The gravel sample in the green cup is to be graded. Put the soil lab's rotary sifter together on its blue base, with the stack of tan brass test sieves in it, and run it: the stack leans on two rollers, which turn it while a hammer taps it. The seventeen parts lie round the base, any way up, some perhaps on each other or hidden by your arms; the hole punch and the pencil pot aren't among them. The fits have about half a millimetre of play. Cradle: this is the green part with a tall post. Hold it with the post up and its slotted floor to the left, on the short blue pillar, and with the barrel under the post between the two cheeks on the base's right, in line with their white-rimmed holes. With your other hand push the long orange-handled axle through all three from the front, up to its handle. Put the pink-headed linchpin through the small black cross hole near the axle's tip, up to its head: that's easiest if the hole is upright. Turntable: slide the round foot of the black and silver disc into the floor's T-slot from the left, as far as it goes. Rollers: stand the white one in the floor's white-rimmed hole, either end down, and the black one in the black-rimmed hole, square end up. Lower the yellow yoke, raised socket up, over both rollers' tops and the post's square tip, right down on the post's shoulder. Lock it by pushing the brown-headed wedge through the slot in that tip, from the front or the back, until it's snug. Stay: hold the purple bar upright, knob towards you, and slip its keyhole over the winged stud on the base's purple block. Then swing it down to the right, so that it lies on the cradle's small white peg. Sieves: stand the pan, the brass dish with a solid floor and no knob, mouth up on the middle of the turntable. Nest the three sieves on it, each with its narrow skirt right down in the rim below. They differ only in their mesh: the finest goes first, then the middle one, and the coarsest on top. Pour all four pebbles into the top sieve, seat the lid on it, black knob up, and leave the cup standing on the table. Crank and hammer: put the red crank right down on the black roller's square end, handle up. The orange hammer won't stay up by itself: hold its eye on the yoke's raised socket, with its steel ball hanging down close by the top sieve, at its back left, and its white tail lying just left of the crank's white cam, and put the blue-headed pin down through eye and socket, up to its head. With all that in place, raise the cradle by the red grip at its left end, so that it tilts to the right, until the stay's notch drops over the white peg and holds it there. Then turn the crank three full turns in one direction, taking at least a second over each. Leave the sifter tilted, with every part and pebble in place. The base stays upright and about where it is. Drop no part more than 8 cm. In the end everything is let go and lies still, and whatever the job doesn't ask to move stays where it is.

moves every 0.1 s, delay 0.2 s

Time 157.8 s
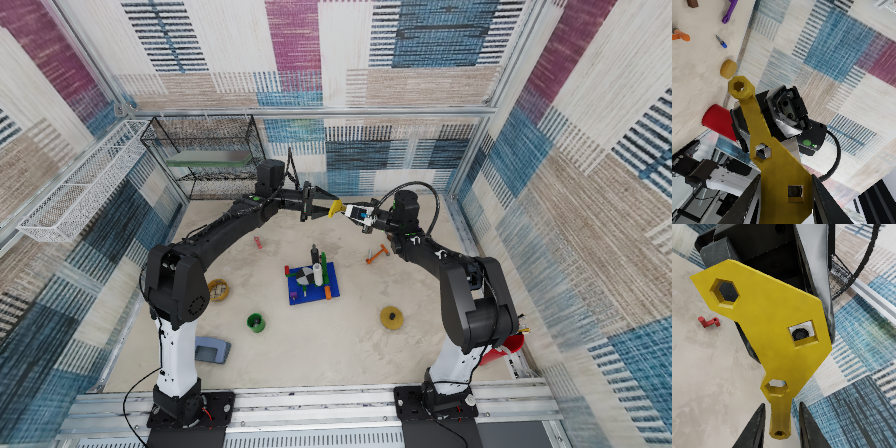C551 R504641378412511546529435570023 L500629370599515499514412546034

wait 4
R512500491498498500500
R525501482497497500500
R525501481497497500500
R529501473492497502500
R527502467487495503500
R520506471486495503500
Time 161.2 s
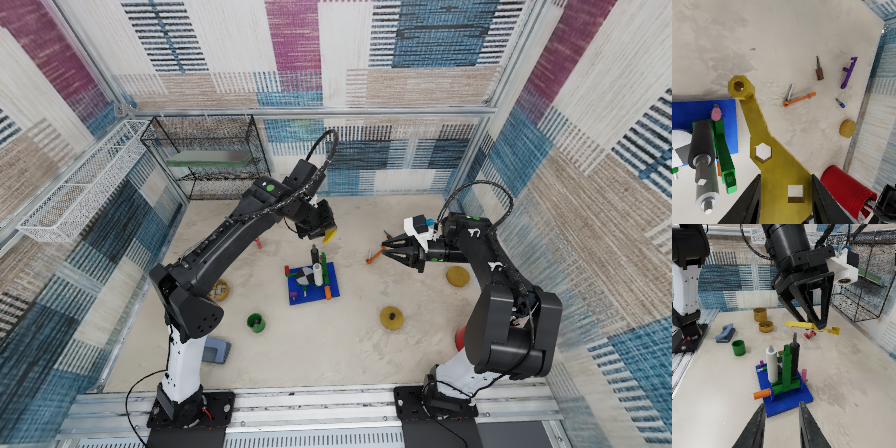C551 R528636339402515515515501599023 L495641356541586530586453519034

L474493488513495527490
L474497488512495528490
L477503489511496527490
L480505490511496525490
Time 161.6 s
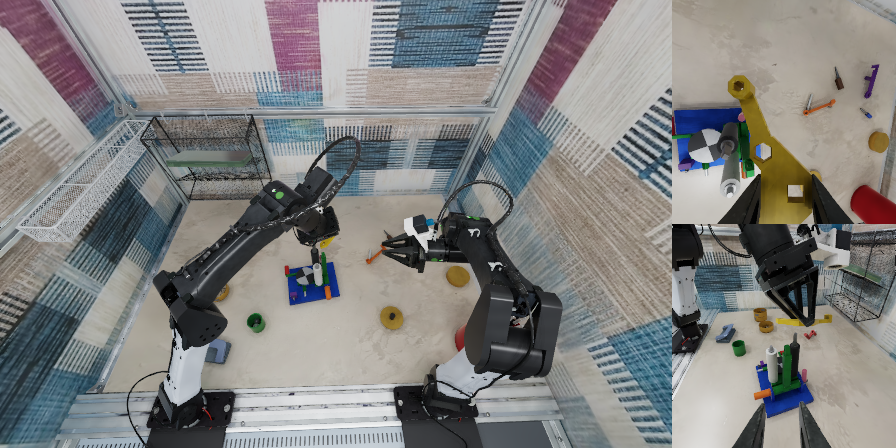C551 R528636339402515515515501599023 L493639351522588542594470515034

L481510494508496520490
L481516496504496517490
L480514499503496513490
L483508500503496509490
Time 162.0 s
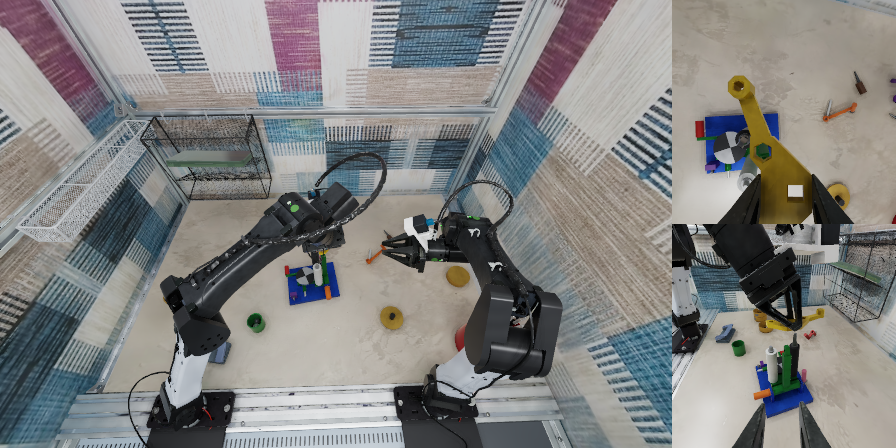C551 R528636339402515515515501599023 L492642348506587549598486513034

L485506500503497507490
L486502498503497506490
L487501497503498505490
L487497496503498505490
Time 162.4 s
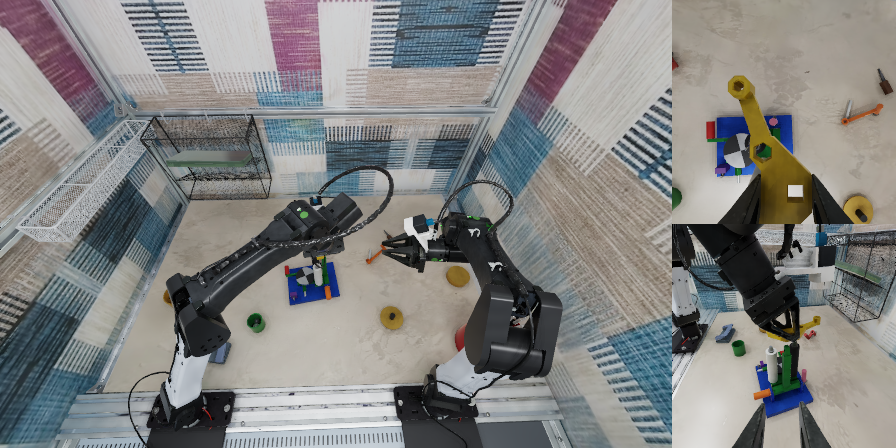C551 R528636339402515515515501599023 L490647348500587549599492515034

L487493497503498504490
L487490498503498503490
L487490498503498502490
L487490497503498502490
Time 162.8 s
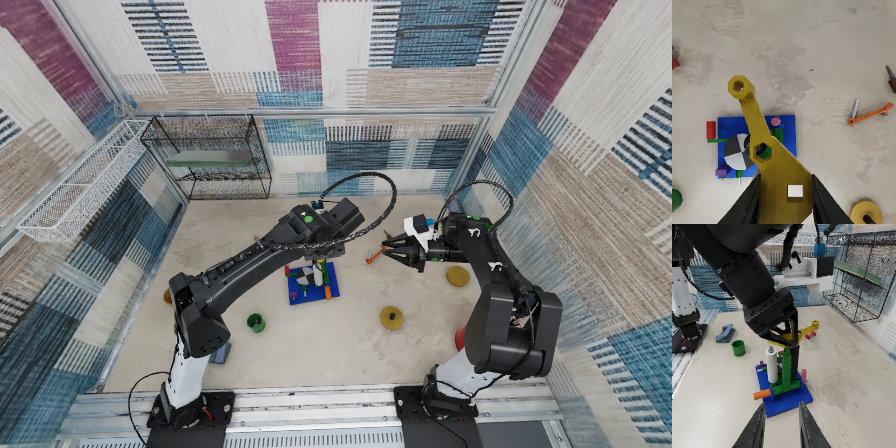C551 R528636339402515515515501599023 L491649348498587549599494515034

L486490497502498503490
L486490497502498503490
L488491497502498503490
L491494497
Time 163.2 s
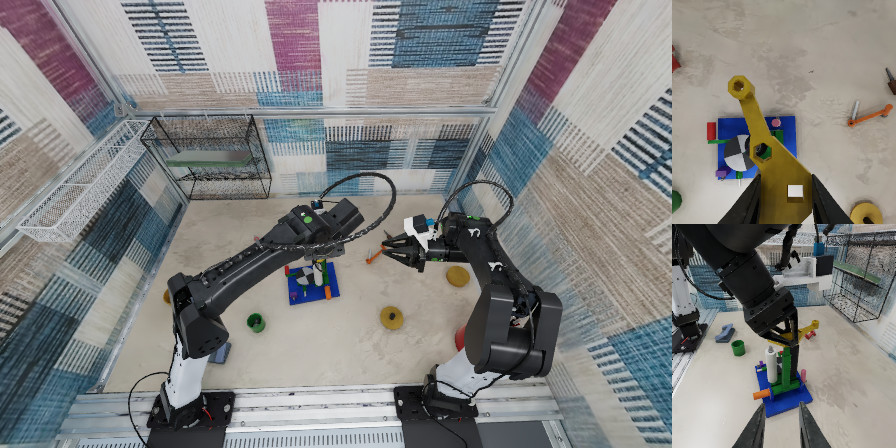C551 R528636339402515515515501599023 L490649348498586550599494515034

L494499498
L497503498
L499504499
L500504499
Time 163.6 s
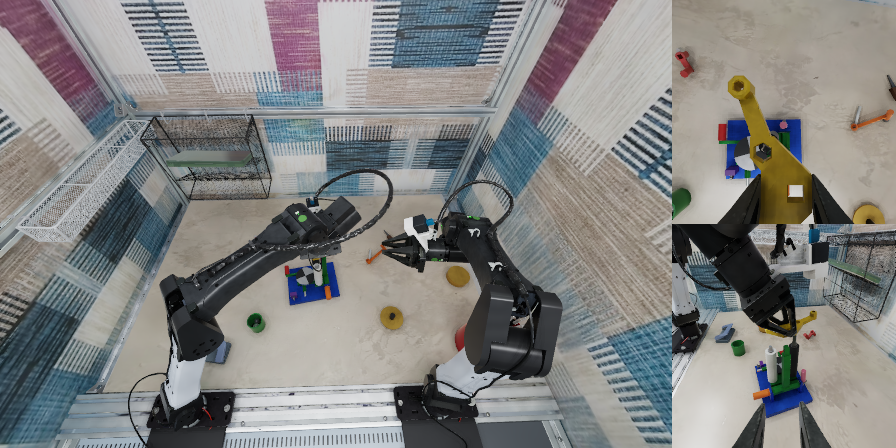C551 R528636339402515515515501599023 L487646348495585552598495517034

L501503500
L502502500
L502501500
L502501500
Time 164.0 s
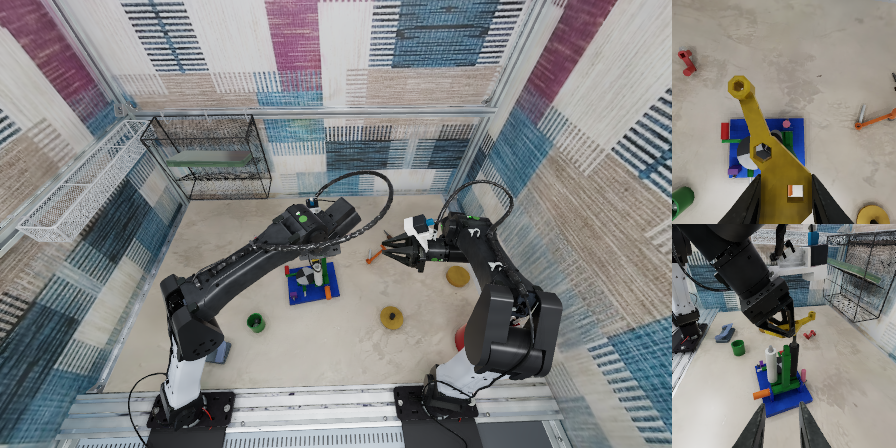C551 R528636339402515515515501599023 L487647347494585552598496517034

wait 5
L501504501
L502507501499500500490
L502509501498499500490
L502510501
L502509501
L502509501
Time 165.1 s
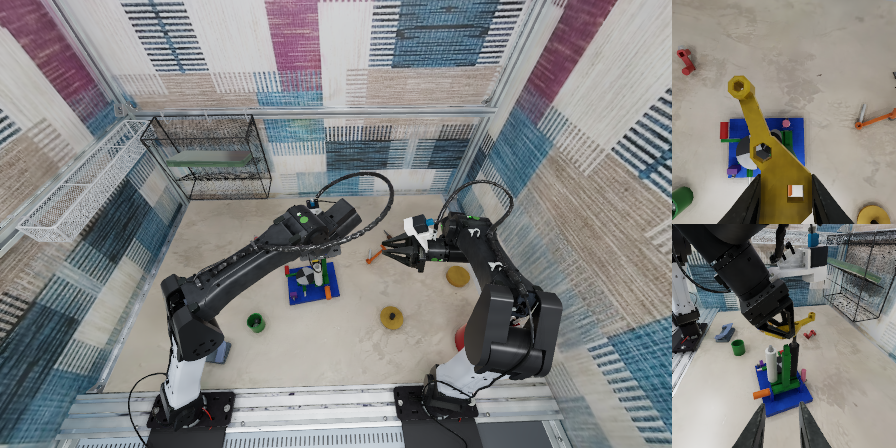C551 R528636339402515515515501599023 L487647347494586552598496517035

L502508501
L502508501
L501508501
L501507500
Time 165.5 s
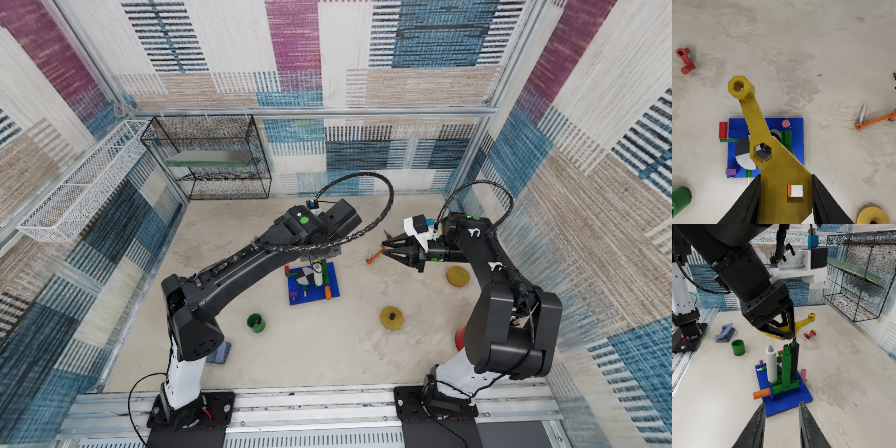C551 R528636339402515515515501599023 L487648347494585552598496518034

L501506500
L501505500
L501504500
hold
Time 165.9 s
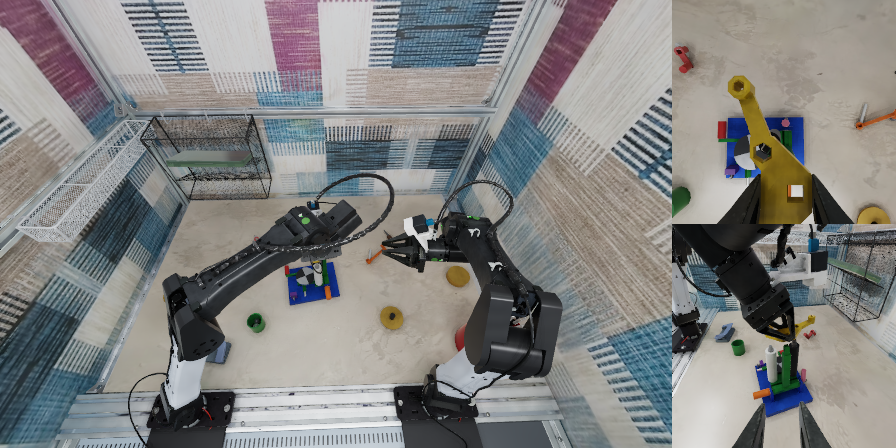C551 R528636339402515515515501599023 L487649347494586551598496518035

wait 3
L499501500499500501490
L499503501499500502490
L499502501
hold
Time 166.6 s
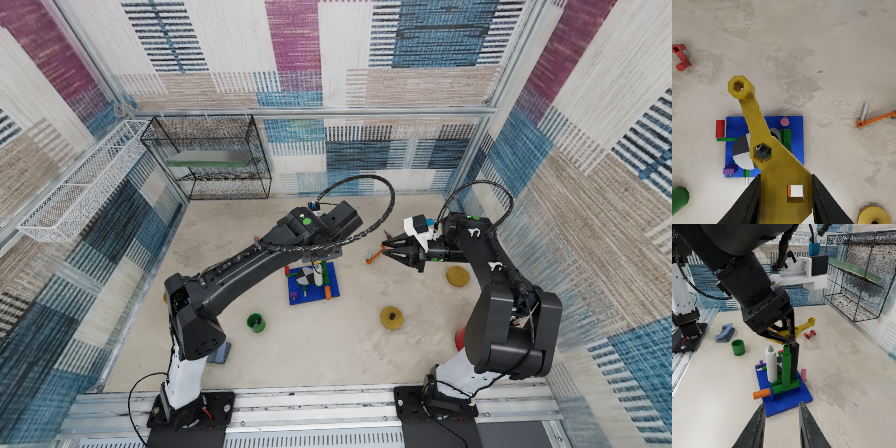C551 R528636339402515515515501599023 L488650347494586550598497517034

L499495500
L499493500
L499493500
L499493500
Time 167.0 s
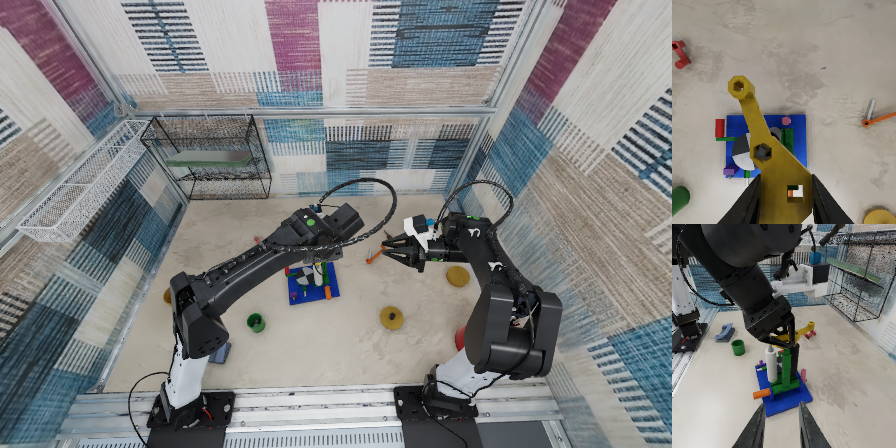C551 R528636339402515515515501599023 L488652347493587549598499517034

L499494500
L499495500
L499496500
L499497500
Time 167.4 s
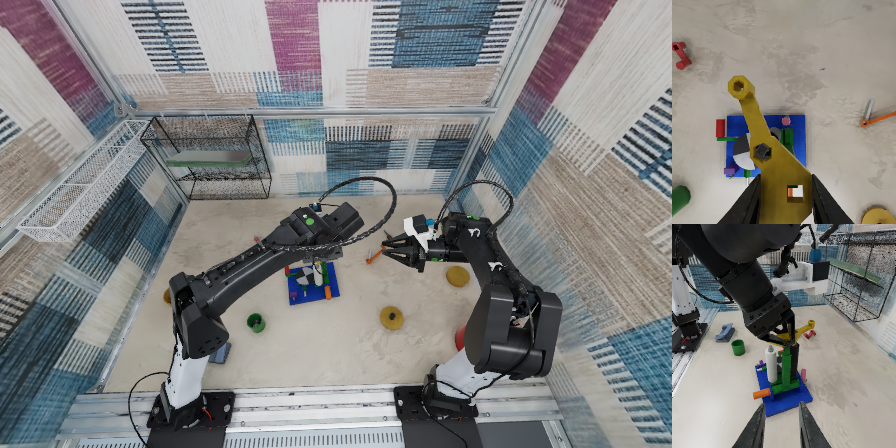C551 R528636339402515515515501599023 L488651347493587549598498517034

L499498500
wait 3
L499501500
L498503501500499501490
L498503501
L498503501
L498503501
L498503501
L498503501
L499503501
L499503501
L498502501
L499503501
L499502501
hold
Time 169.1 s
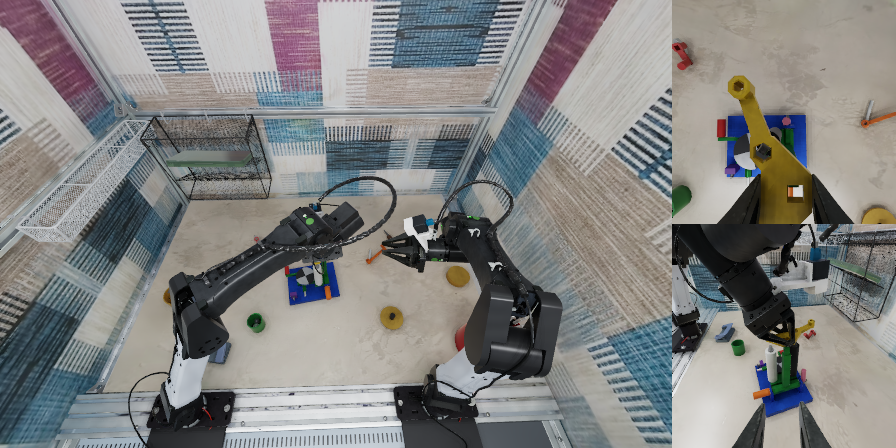C551 R528636339402515515515501599023 L488651347492587549598499517035

hold
L500504500
L500507501499499501490
L501509500
L501509501
L501509501
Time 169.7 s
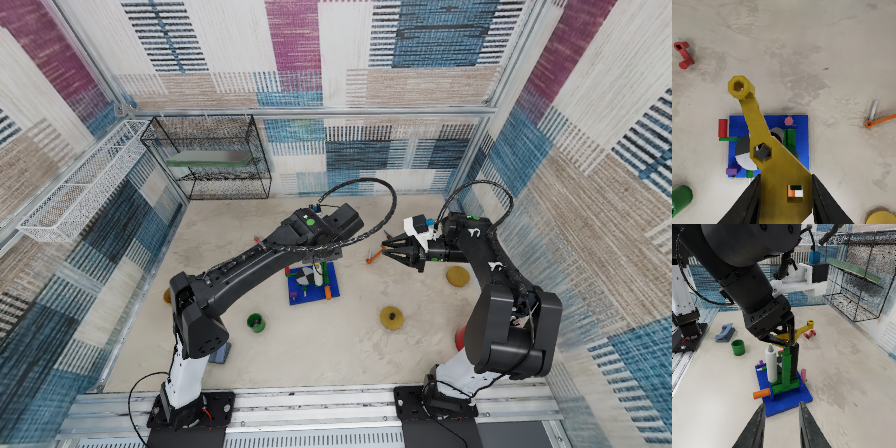C551 R528636339402515515515501599023 L487652347491587549598500518034

L501506501
L501503501
L501502501
L501502501
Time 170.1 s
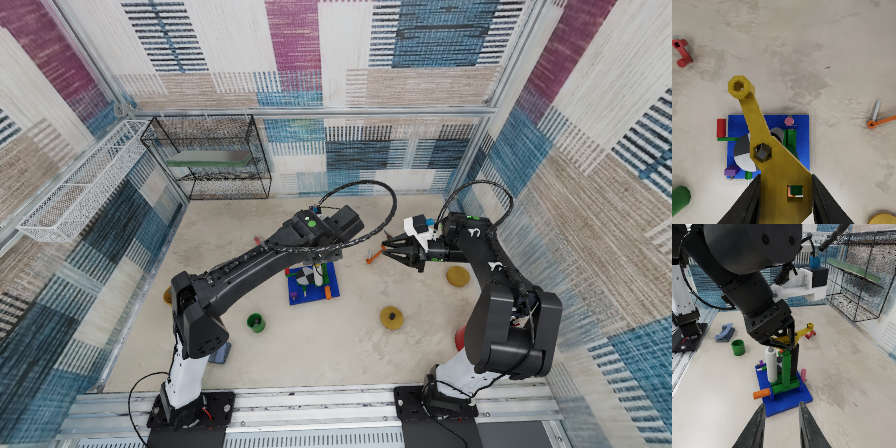C551 R528636339402515515515501599023 L487654347491587549598500519034

L501502501
L501502500
L501502500
L501502500
L501502500
L501502500
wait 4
L501504501
L502507501
L502508502
L501510501
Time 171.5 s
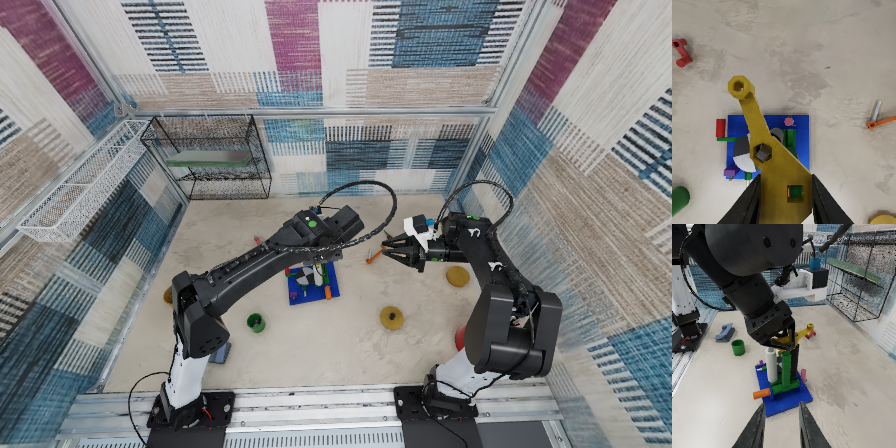C551 R528636339402515515515501599023 L487654347491587548598500519035

L501510501500499500490
L500509500
L500504501
hold
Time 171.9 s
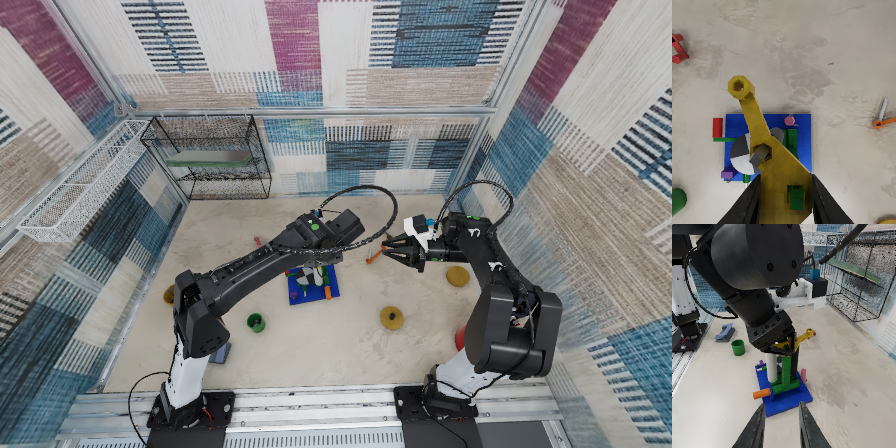C551 R528636339402515515515501599023 L487658347490587548598501519034

hold
hold
hold
L500500500500500499514
L500500500500500499513
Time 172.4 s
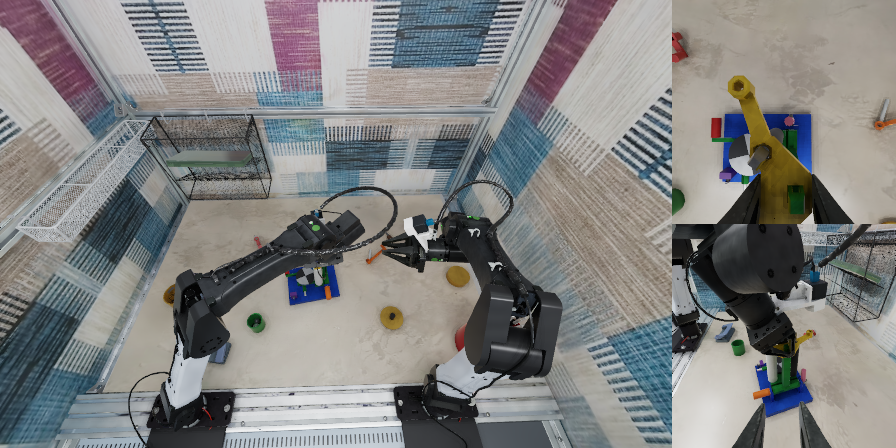C551 R528636339402515515515501599023 L487658347490587548598501519035

L500500500500500500512
L499497500
L500496499
L500496499
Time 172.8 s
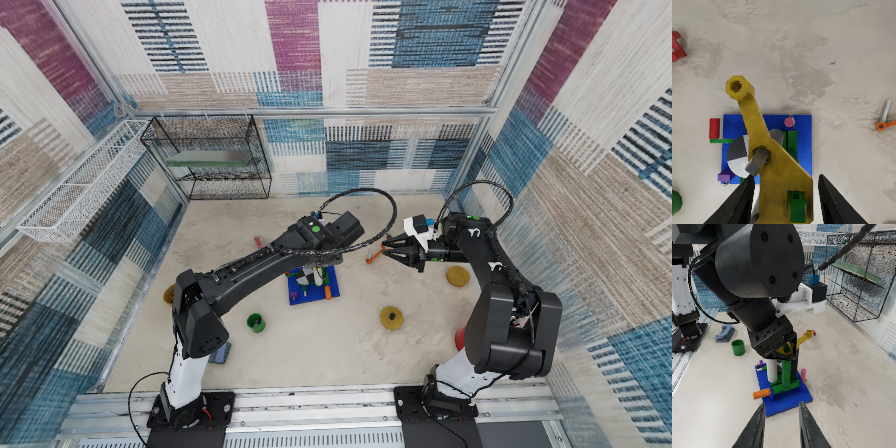C551 R528636339402515515515501599023 L487659348490587548598501520046

L500496499
L500496499
L500496499
L500497500
L500498500
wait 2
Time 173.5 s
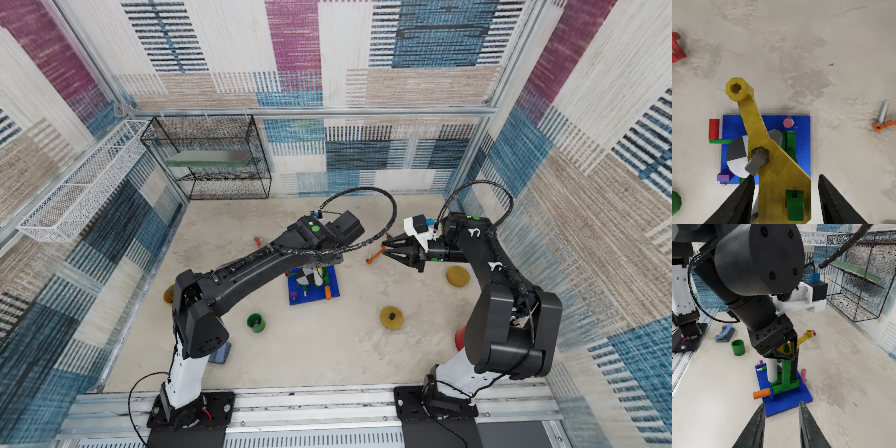C551 R528636339402515515515501599023 L488659348490587548598500520046

hold
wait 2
R506509509496505495512 L499489492499500501500
R511519519493510489512 L497480484498499502500
R515526524491514485507 L501471481499500500500
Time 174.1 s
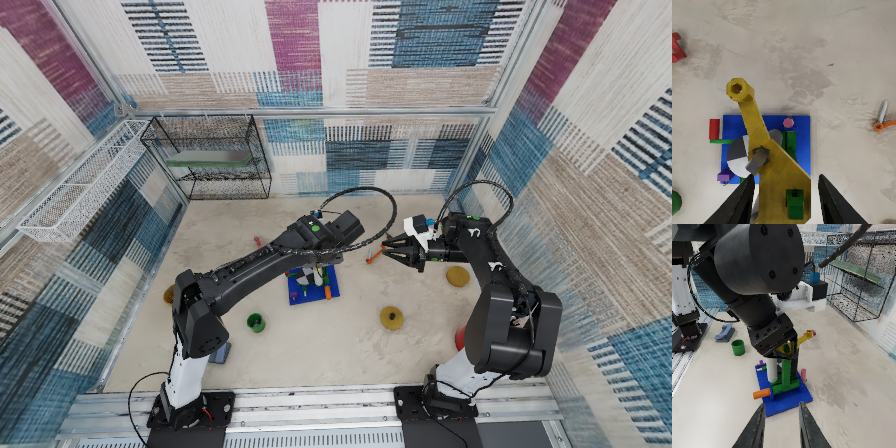C551 R528636340402515515515501599026 L487658348490587548598500520046

R519527527491516483500 L505471479
R520527530491517483500 L504483483
R521529530490518483500 L500495490498500502500
R521530529489518483500 L496511494496499505500
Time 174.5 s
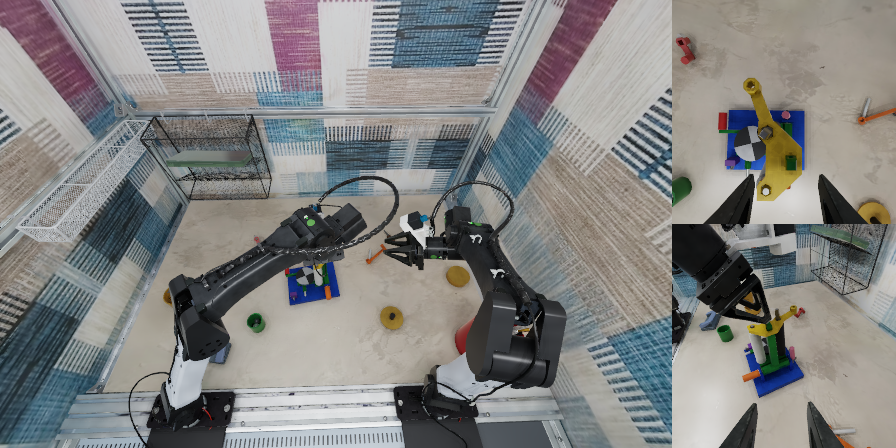C551 R532643346407529523526507596034 L489647344493587549598497519046

R522531528489519483500 L496515496496499505500
R522532529490518483500 L498514497497499504500
R522533530489518483500 L500513499498500503500
R522533531490518482500 L500512499498500503500
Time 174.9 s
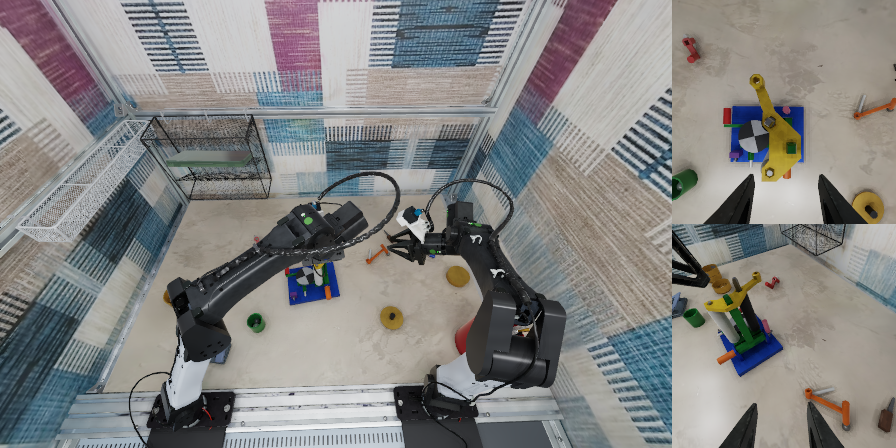C551 R537651353418546533542512590034 L488645342492587549598498519046

R522529532491518482500 L500509500
R521525532493517482500 L501505500
R522524533493517482500
R522525533493517482500
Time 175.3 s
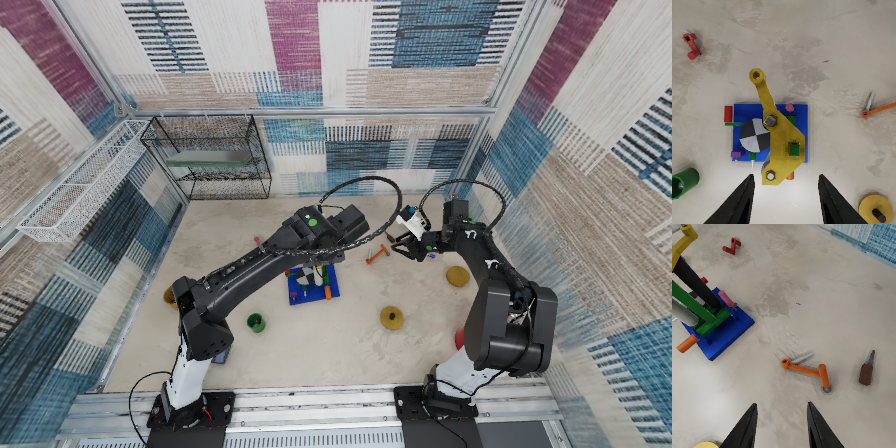C551 R543662360432564537558516580034 L488648342490588547598501520046

R522525532493517482500
R521524532493517482500
R521523532493517482500
R519523533494516483500
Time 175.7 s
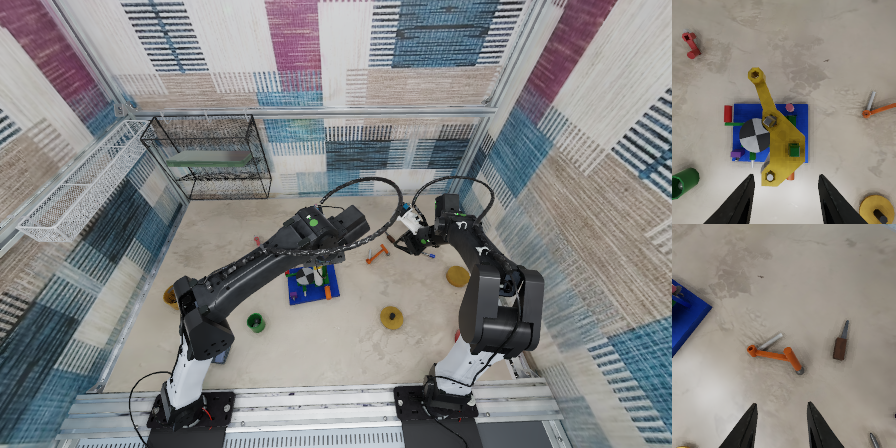C551 R549670367449578537571513569034 L488648342490588547598501520046

R517522529495514485500
R514517521496511489500
R510515516497509491500
R506513514499507493500
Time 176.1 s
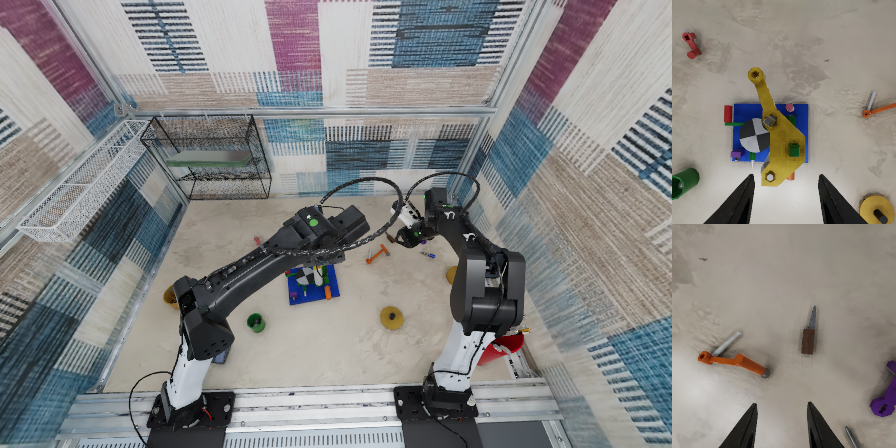C551 R553678376466587536581507558034 L488648342490588547598501520046

R503512514500505495500
R502512513500504496500
R502508514502503496500
R502506515503503496500
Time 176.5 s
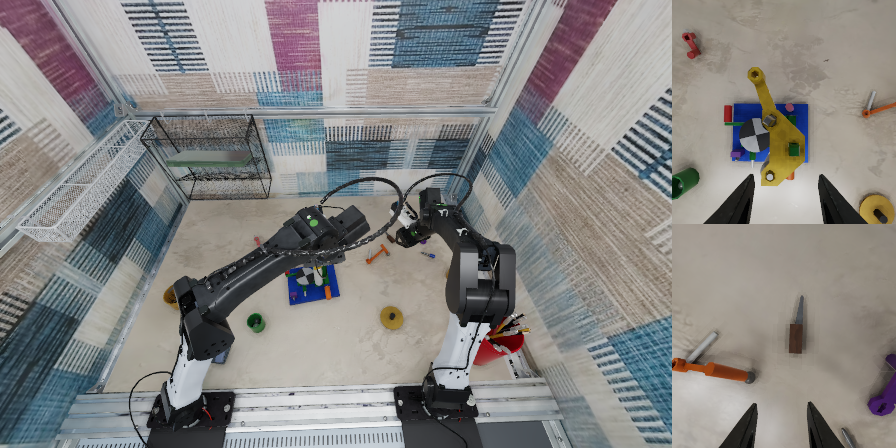C551 R555683378473591533584505554034 L488648342490588547598501520046

R500504515503503497500
R500504516504503497500
R500505515504502497500
R501503513504502497500
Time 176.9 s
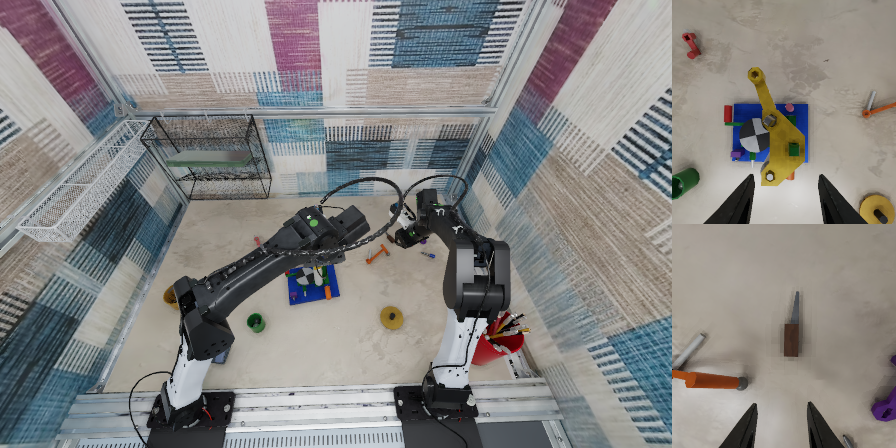C551 R555687379476592531585505552034 L488648342490588547598501520046

R501500512504501498500
R500498512504501498500
R500497511504501499500
R500498511504501499500
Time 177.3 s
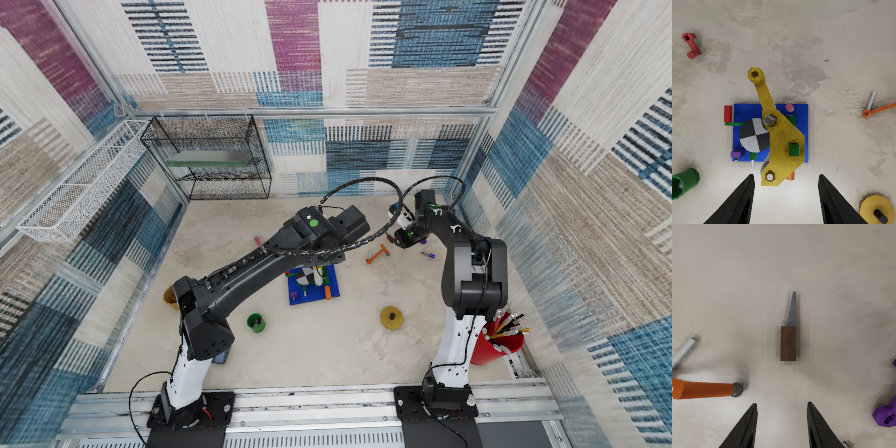C551 R555688380477592531586504551034 L488648342490588547598501520046

R500499509504501499500
R500499509503501499500
R500498506
R500499504
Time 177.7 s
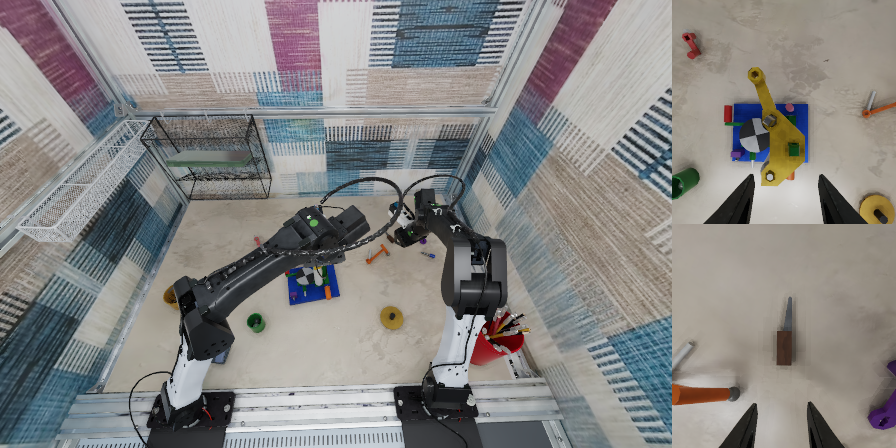C551 R556688381478592533586502551034 L488648342490588547598501520046

hold
hold
hold
hold
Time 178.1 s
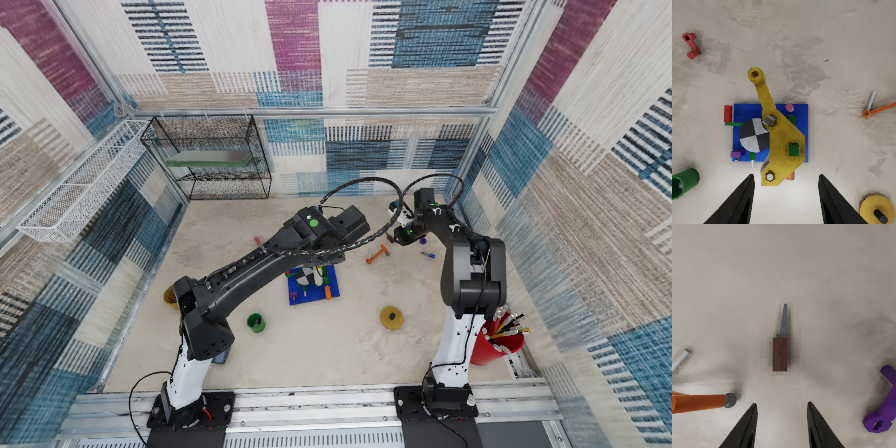C551 R556687383479591535586501550034 L488648342490588547598501520046

R497506503
R495513507501500500500
R493518508
R493518507
R495514505
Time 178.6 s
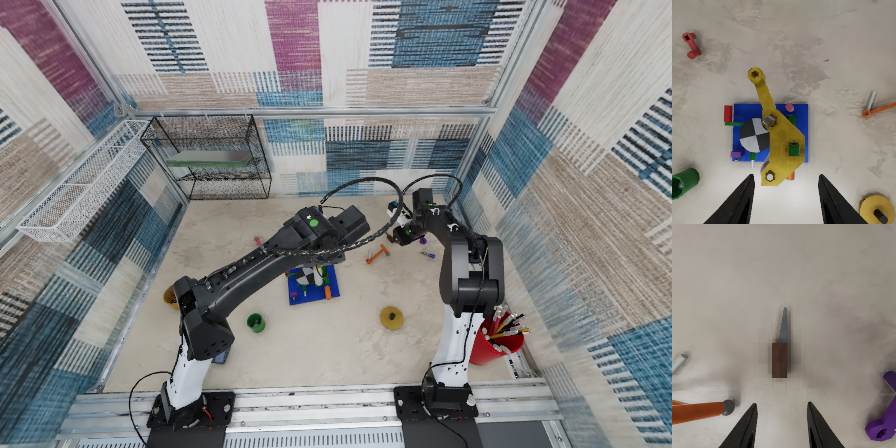C551 R554690384479591535586501551034 L488648342490588547598501520046

R497512504
R499512503
R499511502
R499511501
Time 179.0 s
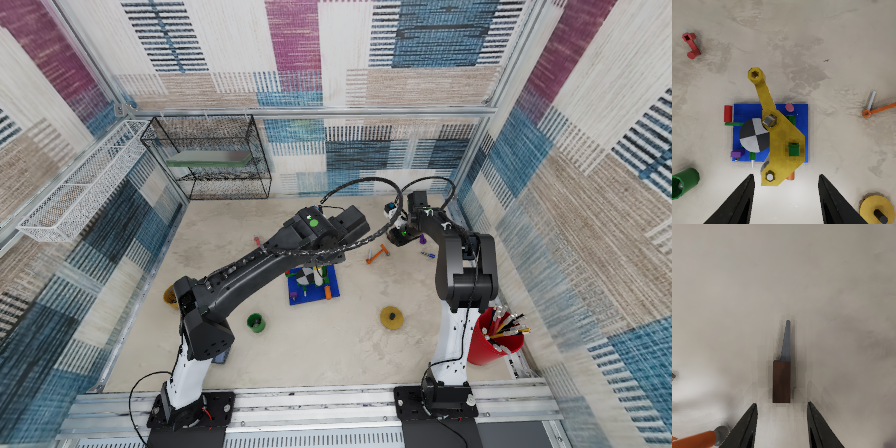C551 R553694386479591536586500551034 L488648342490588547598501520046

R498510501
R498510500
R498509499
R499507498
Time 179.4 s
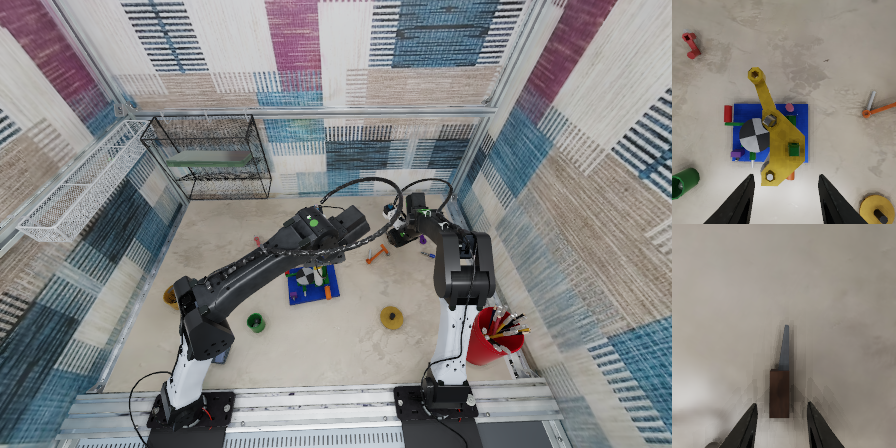C551 R552696387479591536586500550034 L488648342490588547598501520046

R500505497
R500505496
R500505496
R500505496
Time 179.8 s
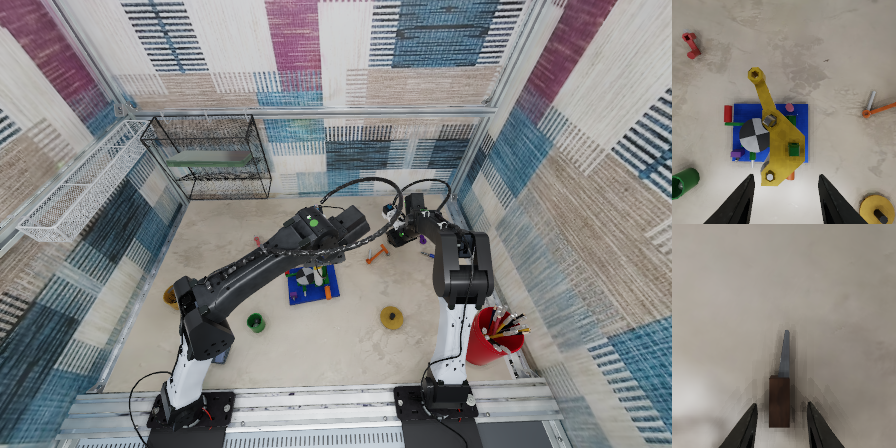C551 R552697388479591537586500550034 L488648342490588547598501520046

R501505495
R500505495
R500505496
R500503497
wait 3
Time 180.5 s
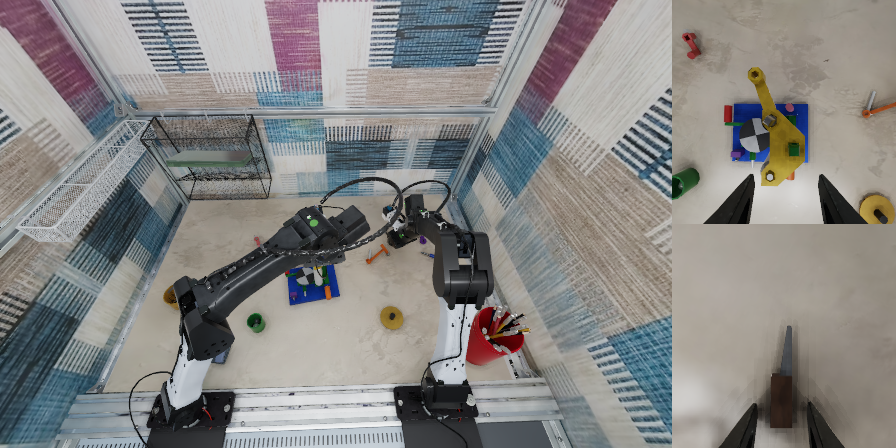C551 R552698387479591536586501550034 L488648342490588547598501520046

hold
R500500500499500500465
R500500500499500500465
R500500499499500500486
R500500499499500500488
